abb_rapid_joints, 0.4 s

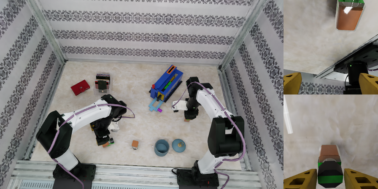R joints 7 98 74 -64 0 -83, 307 -265 100, 2 0 -100, 100 0 2, 29. L joints -41 97 68 -89 -9 18, 156 207 112, -25 43 -87, -86 -50 0, 67. Camera -121 -27 954, 53 2 -85, 5 -100 1
T_ROB_R: MoveAbsJ [7.2,98.3,73.6,-64.2,-0.2,-82.8], vmax, fine, tool0;
T_ROB_R: g_MoveTo 29.4;
T_ROB_L: MoveAbsJ [-41.0,96.5,67.8,-88.9,-9.1,18.0], vmax, fine, tool0;
T_ROB_L: g_MoveTo 67.4;

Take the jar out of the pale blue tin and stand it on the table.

T_ROB_R: MoveAbsJ [7.4,98.3,73.6,-64.2,-0.4,-79.6], vmax, fine, tool0;
T_ROB_R: g_MoveTo 0.0;
T_ROB_L: MoveAbsJ [-42.1,98.5,68.7,-88.0,-8.6,16.7], vmax, fine, tool0;
T_ROB_L: g_MoveTo 66.1;
